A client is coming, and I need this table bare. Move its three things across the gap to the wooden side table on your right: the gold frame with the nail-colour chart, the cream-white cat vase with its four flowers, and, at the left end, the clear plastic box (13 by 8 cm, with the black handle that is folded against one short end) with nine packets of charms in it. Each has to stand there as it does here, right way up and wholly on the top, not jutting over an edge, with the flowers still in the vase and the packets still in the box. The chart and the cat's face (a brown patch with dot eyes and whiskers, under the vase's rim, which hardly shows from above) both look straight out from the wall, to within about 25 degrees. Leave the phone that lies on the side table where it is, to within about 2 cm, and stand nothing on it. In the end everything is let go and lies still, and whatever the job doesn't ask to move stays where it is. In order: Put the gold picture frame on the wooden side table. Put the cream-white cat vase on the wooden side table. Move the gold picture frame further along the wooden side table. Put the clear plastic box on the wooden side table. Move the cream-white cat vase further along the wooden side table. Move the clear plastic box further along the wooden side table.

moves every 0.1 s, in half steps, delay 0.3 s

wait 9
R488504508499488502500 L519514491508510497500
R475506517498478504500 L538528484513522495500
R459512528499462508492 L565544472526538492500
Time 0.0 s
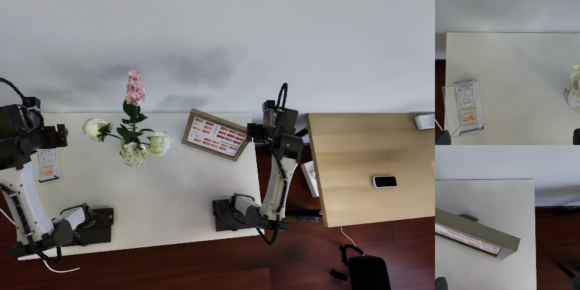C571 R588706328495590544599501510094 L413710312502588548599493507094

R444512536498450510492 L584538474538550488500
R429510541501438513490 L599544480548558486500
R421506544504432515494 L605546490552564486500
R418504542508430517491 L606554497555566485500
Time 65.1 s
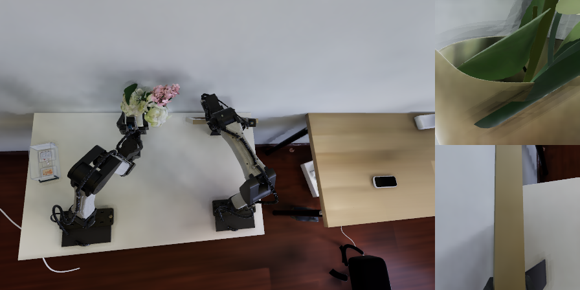C571 R571732340549577540512540409019 L468756355497498600600499503074

R508494497494502489490 L502500477496500500505
R511492496494502489490 L502500461493502501500
R513492495494502489490 L504498456493502501500
R514492493494502489490 L504500456491502500500
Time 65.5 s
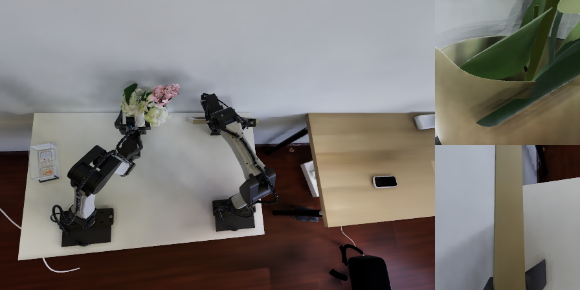C571 R571732340549578540512540409019 L467756355497498600600499503091

R512492492494502489490 L503504460489502500500
R513496490494502489490 L500506461489502500500
R513498490496502489490 L499508462489500500500
R513502490494500489490 L498510464489500500500
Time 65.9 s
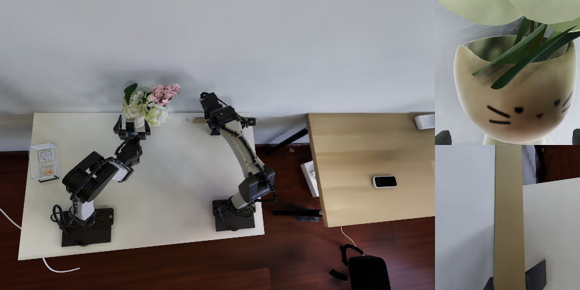C571 R571732341549578539511539409019 L468755348498501600600500502093

R513504490494500489490 L500510465489500500500
R513508490494500489490 L499508467489502500500
R513510490494500489490 L499508467489502500500
R513512490494500489490 L499510469488502501500
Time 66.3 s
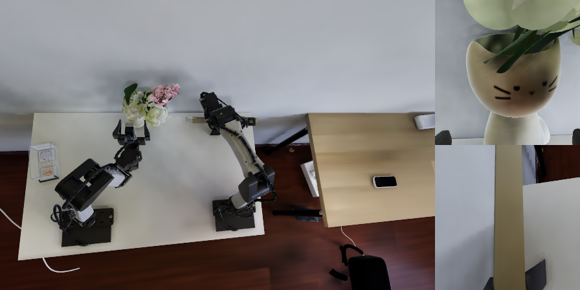C571 R571732341549578539511539409019 L468754342499504600600500501093

R515514491494502489490 L499512469488500501500
R513514490494500489490 L498514471488500501500
R513514490494500489490 L498514471488500501500
R513512490496500489490 L497514472488500501500
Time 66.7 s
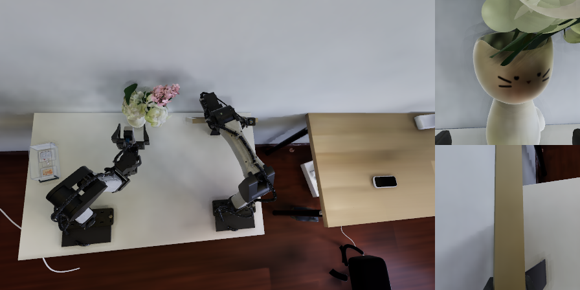C571 R571732341550578539511539409019 L468753338501507600600499499093

R513512490495502491490 L497514472488500501500
R513512490495502491490 L498516475488500501500
R513512490495502491490 L497516477489500504500
R513510490495502491490 L496518485492500503500
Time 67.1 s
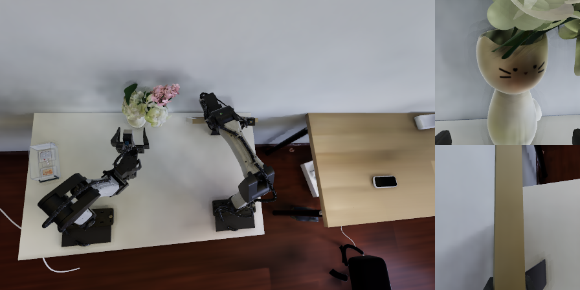C571 R571732341550577539512539409019 L468752333501510599600498499093

R510510491493500490490 L496518489492500503500
R510512491493500490490 L496516494495500502500
R510510491493500490490 L498512495
R510510491493500490490 L498510495
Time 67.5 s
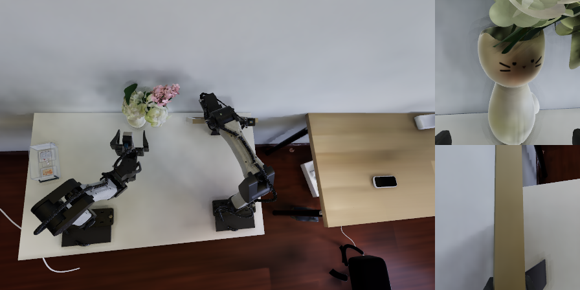C571 R571732341550577540512539409019 L468752331502512599600499498093

R510510491493500490490 L500510496
R510510491493500490490 L499508497
R510510491493500490490 L501506498
R510510491493500490490 L501504498
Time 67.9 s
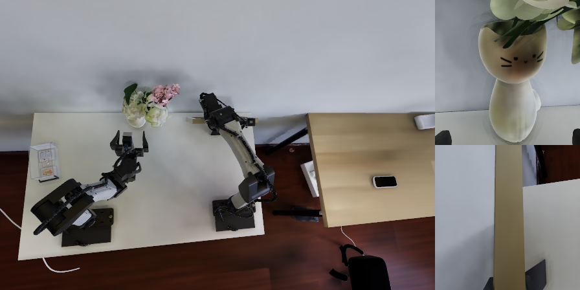C571 R571732341550577540512539409019 L468753330502514599600499498093

R510510491493500490490
R512510492493500490490
R512510492493500490490
R510510491493500490490
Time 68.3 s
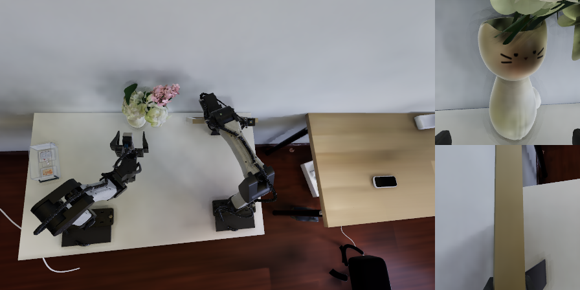C571 R571732341550577540512539409019 L468754330502514599600499498093

R510510491493500490539
R512510492493500490539
R510508493495500491530
R506492501
R506486501
R506486501
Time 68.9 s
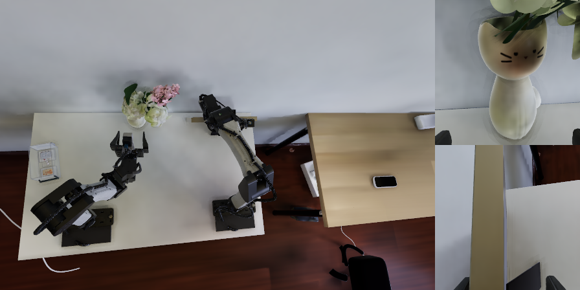C571 R572735340552577537512536408056 L468754330502514599600499498093

R504488500
R500470496503498499513
R496452489502496501513
R494432484502492501507
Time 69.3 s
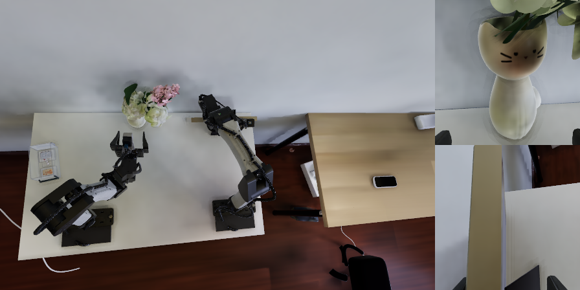C571 R572735340554576537513536407056 L468754330502514599600499498093

R496420481503490503500
R497426477503488503500 L486502502495498502500
R498432475503488503500 L474506504490498502500
R499432478502476501500 L453508507482498501500
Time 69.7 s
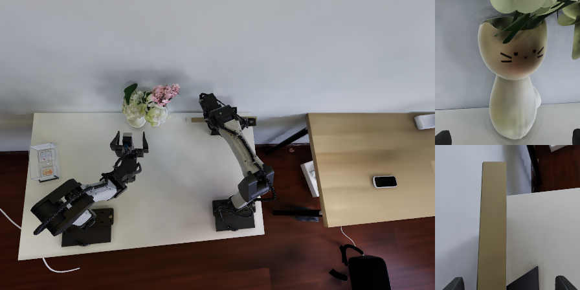C571 R572730339554576536513535407069 L468754330502514599600499498093

R497432483502464501500 L439512510477498498500
R492432492498448499500 L429520508470498500500
R489436500498434499500 L427532502462502501500
R481450513495420498500 L423538496456504500494
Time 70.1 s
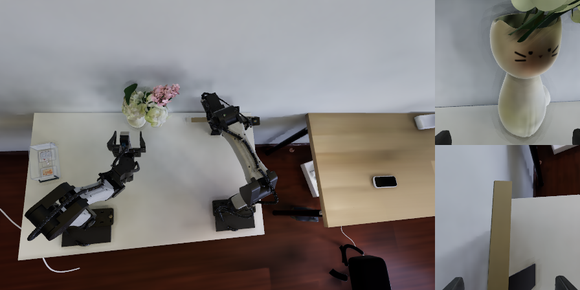C571 R573722337552576539519535408069 L463754330498518598600500502093

R472466523493408497500 L423538492452504499494
R469480530492402494500 L426532484451504496489
R460484537494396495500 L429522482450506493493
R454482539498392495500 L429514473451506491489
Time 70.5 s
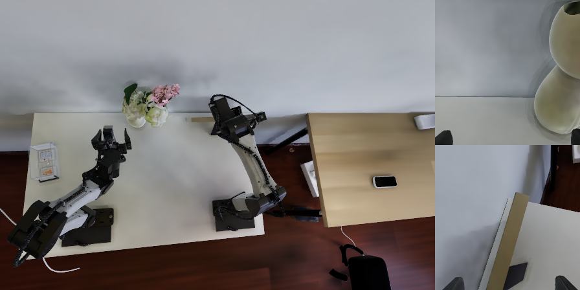C571 R574714335543575550545530416069 L448755331493532594600500508089

R452478540502390495500 L426510465449506491492
R450476539507388494500 L425508451448506490487
R448472538511386494500 L424504444448506490491
R445470535516384494500 L424500431447508487486
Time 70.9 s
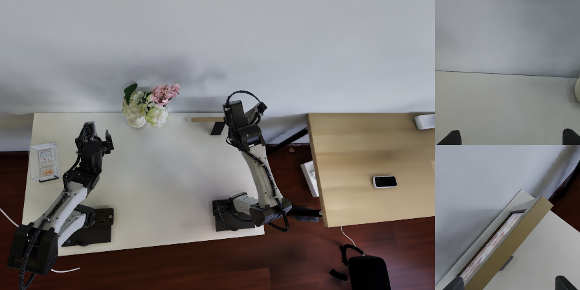C571 R575714337525580555578517440069 L432758328488552585599500514076

R444466532520382494500 L423496422446508485490
R442462527527382494495 L425492414446508483486
R441460524531382494495 L431490408447510481491
R441458520535382496494 L445494412452512481493
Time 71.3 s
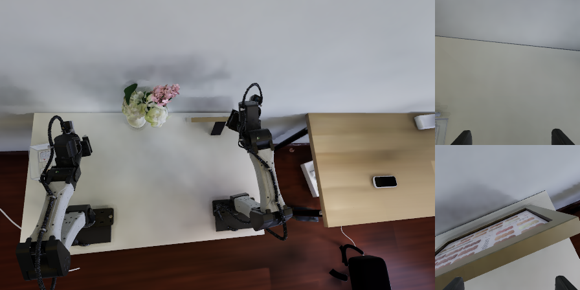C571 R574716340503583555597510480069 L414757320484571568598500522059

R443458516538380497500 L459496416457512479500
R443460514540380498500 L475494432467514481500
R444466512542380499500 L484492447475514482500
R442472507542382499500 L500492470485514485500
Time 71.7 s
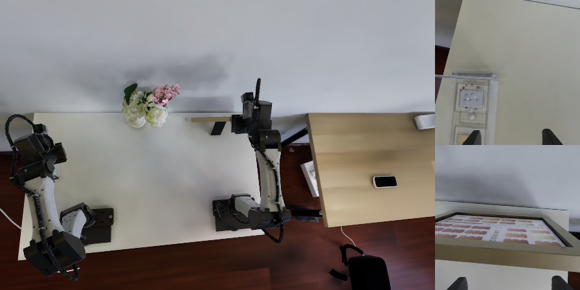C571 R571716342481583552596505527063 L398755307485586548596501528046

R445468502545382502500 L510492487492512488500
R444466497549384504494 L514492498500510491500
R448468494550386507494 L512488503501508492500
R448476488549392509500 L510488507503506493500
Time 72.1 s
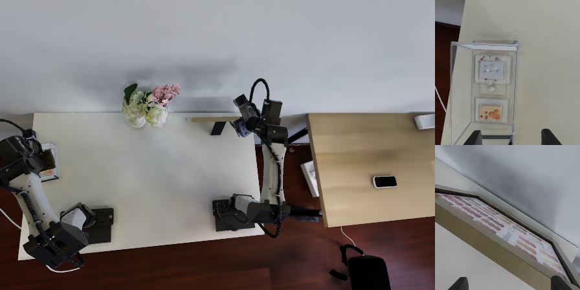C571 R568718342460581543572499569062 L393755299490593536596500527045

R452478485549398513500 L510488507503506493500
R455478484545410516500 L506490505505504494500
R458476486543420517500 L505494504502504495500
R464474488538436519500
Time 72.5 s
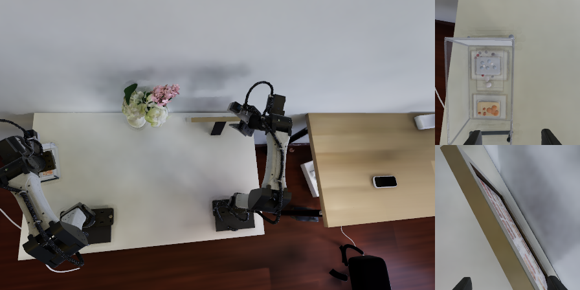C571 R565720340445578529531487594057 L394755298492593535597499525045

R468472492533448519500
R473468497526464520500
R475466502521478522500
R476464505516488523500
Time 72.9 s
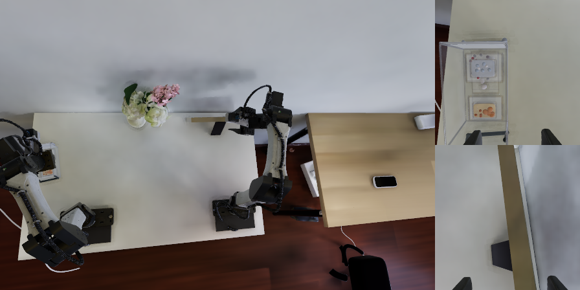C571 R562723337437576516496476597057 L395754299496593536597496522045

R478464505513492521500
R479466508511494520500
R479466508511496520500
R481470509509498519500
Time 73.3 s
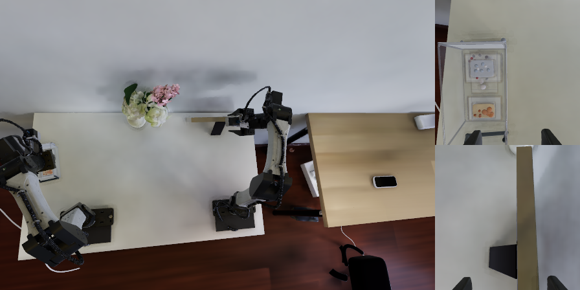C571 R562723336435575513485472595057 L395754299496593536597496522045

R484476506505498518500
R487482505504500515500
R489486504504500511500
R493494501501500507500
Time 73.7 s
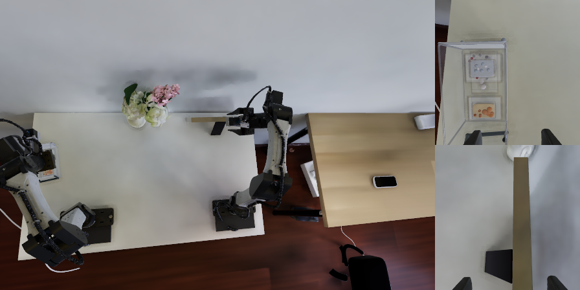C571 R561720336432572514485468594057 L395754299496593536597496522045

hold
hold
hold
R502504501
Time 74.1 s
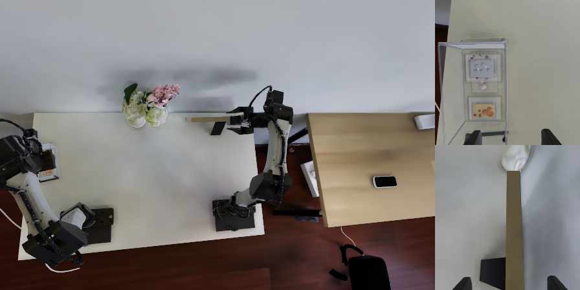C571 R559718337428568515486466593057 L395754299496593536597496522045

R502504501
R502504501
R502504501
R502504501
R502504501
R502504501
R500520509
R500536520
R499552526500498500500
R497560531
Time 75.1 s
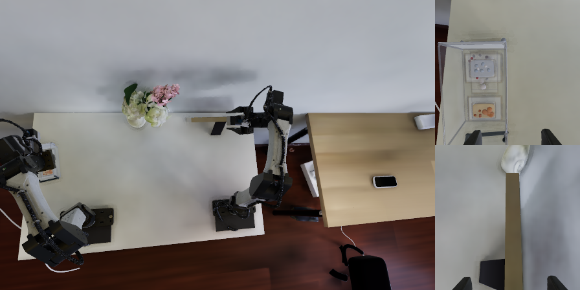C571 R559718337428567515487465593057 L395754299496593536597496522045

R498554530
R497544527
R495532522
R495526515
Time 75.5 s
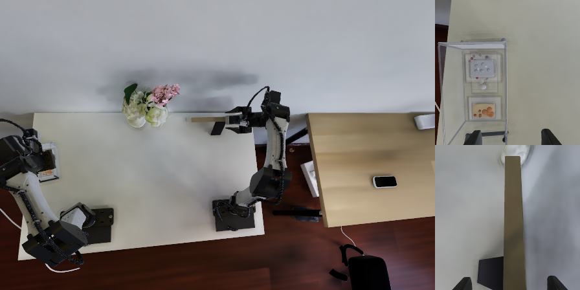C571 R560725340427567514487467593057 L395754299496593536597496522045

R493518510
R493512506
R492508503
R491508500
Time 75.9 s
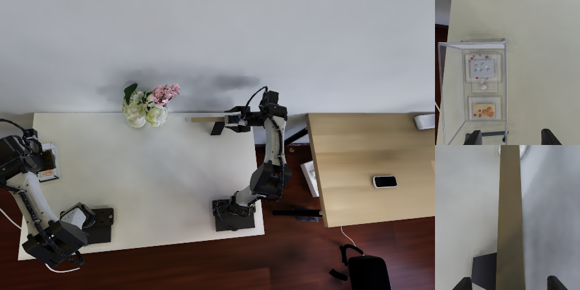C571 R560730342428567515487465593057 L395754299496593536597496522045

R492508499
R492508499
R494508499
R496506500
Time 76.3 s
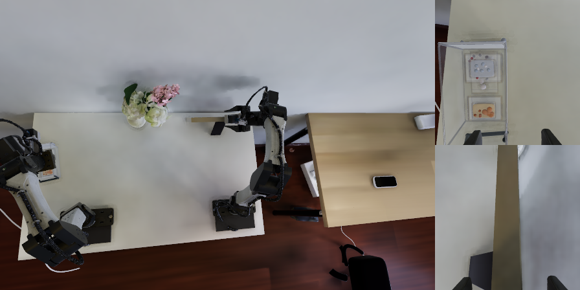C571 R560730343428567516486464592057 L395754299496593536597496522045

hold
hold
R500500500499500502460
R500500500499500502460
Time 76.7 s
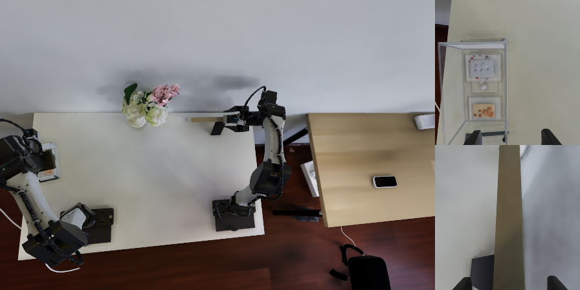C571 R559731343428567515486465593057 L395754299496593536597496522045

R500500500499500502461
R500498500499500502481
R501498498499500502481
R501498498499500502481
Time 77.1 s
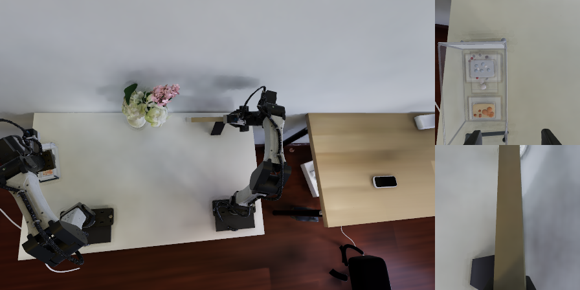C571 R559732343428567515487465593019 L395754299496593536597496522045

R501490498
R501480498
R500468500
R500454500
R499456497
R498458495
R497460497506500501490
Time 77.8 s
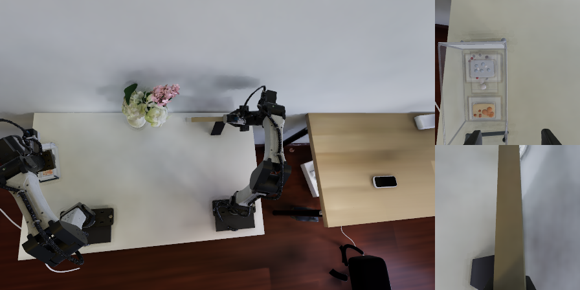C571 R559731344427567514487467593019 L395754299496593536597496522045

R498460499508500501490
R498460499508500501490
R497464501510500502490
R497470503510498502490
